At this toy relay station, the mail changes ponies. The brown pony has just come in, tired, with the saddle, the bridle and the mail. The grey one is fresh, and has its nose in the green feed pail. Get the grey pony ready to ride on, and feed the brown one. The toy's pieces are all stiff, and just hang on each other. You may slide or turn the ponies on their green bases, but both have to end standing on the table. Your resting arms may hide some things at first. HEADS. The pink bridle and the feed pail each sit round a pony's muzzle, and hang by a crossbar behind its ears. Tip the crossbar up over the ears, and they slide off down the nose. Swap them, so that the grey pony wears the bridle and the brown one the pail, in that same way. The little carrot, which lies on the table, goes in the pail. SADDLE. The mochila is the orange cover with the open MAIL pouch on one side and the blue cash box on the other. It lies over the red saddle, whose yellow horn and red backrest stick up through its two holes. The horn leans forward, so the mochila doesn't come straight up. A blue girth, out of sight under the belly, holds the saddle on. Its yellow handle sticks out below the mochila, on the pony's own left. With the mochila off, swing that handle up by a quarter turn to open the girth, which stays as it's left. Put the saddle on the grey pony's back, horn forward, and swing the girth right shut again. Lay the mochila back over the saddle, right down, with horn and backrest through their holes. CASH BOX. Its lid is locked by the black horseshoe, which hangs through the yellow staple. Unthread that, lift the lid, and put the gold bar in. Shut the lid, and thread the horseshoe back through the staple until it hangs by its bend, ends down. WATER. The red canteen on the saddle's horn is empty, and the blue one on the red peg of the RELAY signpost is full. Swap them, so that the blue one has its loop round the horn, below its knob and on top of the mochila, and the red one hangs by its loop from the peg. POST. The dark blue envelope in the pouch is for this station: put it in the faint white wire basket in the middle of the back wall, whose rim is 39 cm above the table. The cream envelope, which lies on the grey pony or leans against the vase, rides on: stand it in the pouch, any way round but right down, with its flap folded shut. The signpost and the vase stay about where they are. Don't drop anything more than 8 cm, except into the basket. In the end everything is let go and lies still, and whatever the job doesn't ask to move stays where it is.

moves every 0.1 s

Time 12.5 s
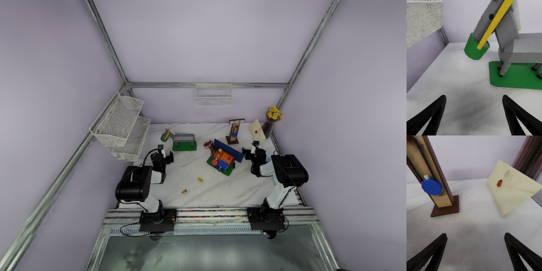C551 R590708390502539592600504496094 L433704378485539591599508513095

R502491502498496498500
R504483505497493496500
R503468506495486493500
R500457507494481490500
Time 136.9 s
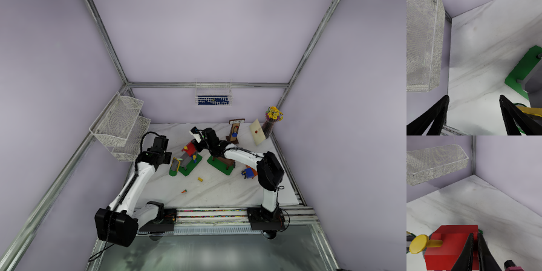C551 R485675380432550553561500579006 L437675354471578555594535501085

R493522492
R494522492
R495521493
R495521494
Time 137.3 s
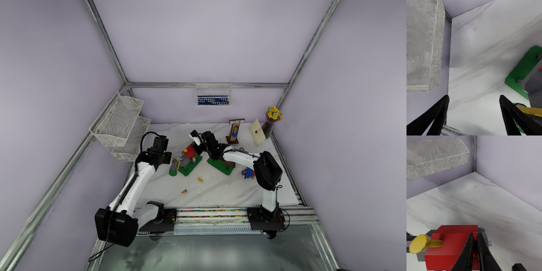C551 R484681379431550553561500579006 L437675354471578555594535501085

R496520494
R496515494
R496512495
R496511495
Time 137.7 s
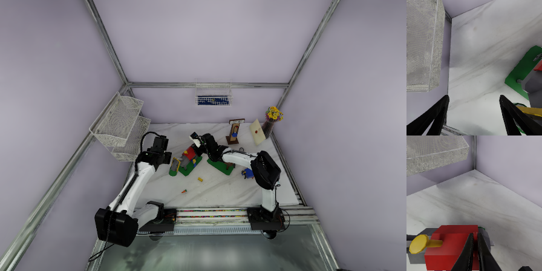C551 R484685379432550553561500579006 L437675354471578555594535501085

R496512495
R496513494
R497507497
R498501499501500502495
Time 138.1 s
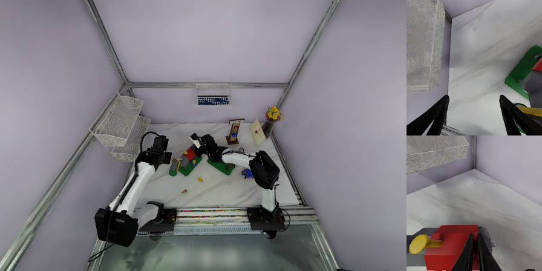C551 R484687379432550553561500579006 L437675354471578555594535501085

R498500499
R498501499
R498501499
R498501499
R498501499
R498501499
R498501499
R498501499
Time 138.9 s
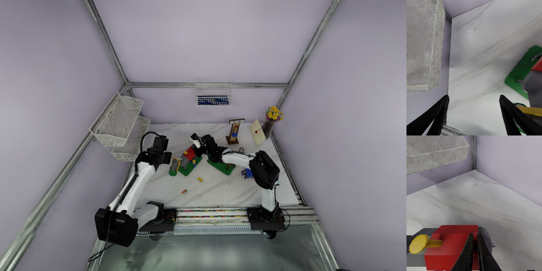C551 R484687379431549553561500579006 L437675354471578555594535501085

R499501499
R499501498
R499501499
hold
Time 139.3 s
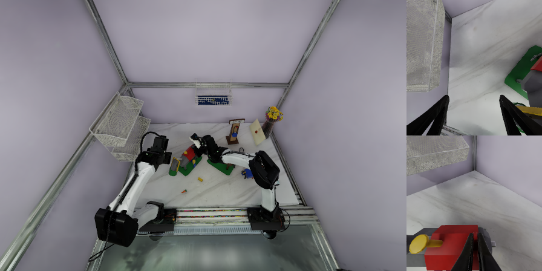C551 R484687379431548553561500579006 L437675354471578555594535501085

R499501499
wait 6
R499501499499500500523
R500501499499500500523
R500500499499500499517
R502499501
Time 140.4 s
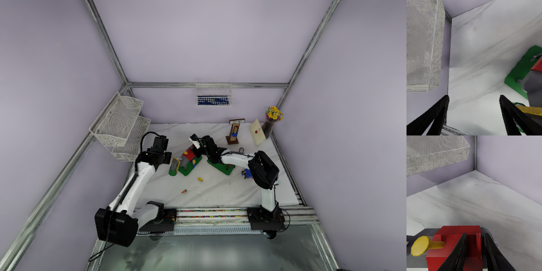C551 R483687379430548553561501579027 L437675354471578555594535501085

R503498502
R503498501
R503499501
R503498501
R502498501
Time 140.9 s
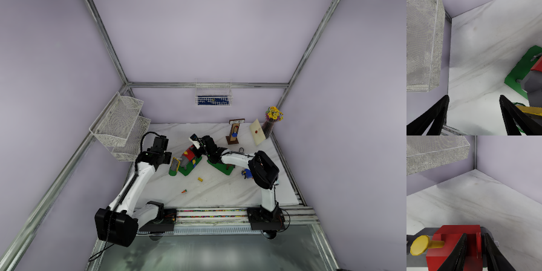C551 R483688378431550553561501579027 L437675354471578555594535501085

R501497501
R501497501
R501497500
R500498500
R500497500
R500497500
R500497500
R500497500
R500497500
R500497500
R500497500
R500497500
R500498500
R500498500
R500498500
R500498500
R500498500
R500498500
R500498500
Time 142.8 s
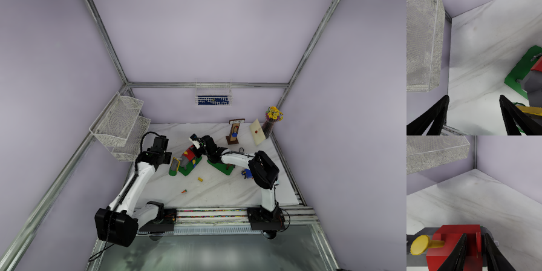C551 R483688378431550552561501579027 L437675354471578555594535501085

hold
hold
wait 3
R504497497
R509494494
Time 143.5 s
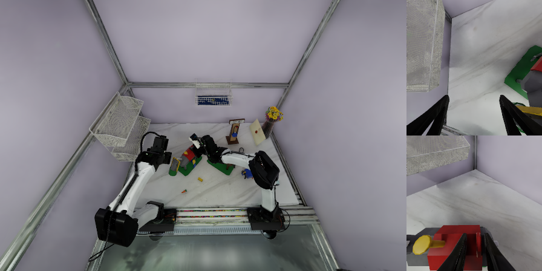C551 R483686378431549553561501579027 L437675354471578555594535501085

R516490488
R522490483
R522491474
R520492468
